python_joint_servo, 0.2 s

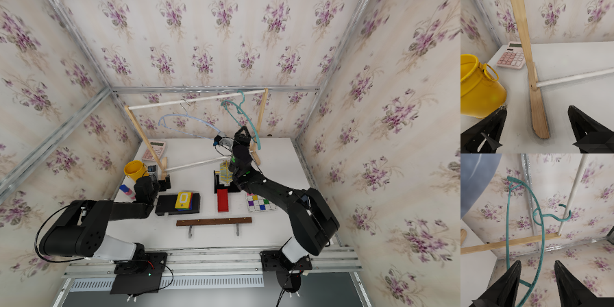R joints 36 95 62 44 49 -91, 445 -130 342, 97 -22 13, -16 -9 98, 50. L joints -2 90 20 45 -8 1, 379 317 76, 90 12 -42, 9 -99 -7, 92. Camera -56 -60 791, 64 -2 -77, -2 -100 1
right.servo_j([0.637, 1.661, 1.077, 0.776, 0.847, -1.585])
right.gripper.move(0.050)
left.servo_j([-0.033, 1.576, 0.353, 0.783, -0.135, 0.014])
left.gripper.move(0.092)

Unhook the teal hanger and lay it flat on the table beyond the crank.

right.servo_j([0.615, 1.689, 1.133, 0.760, 0.813, -1.590])
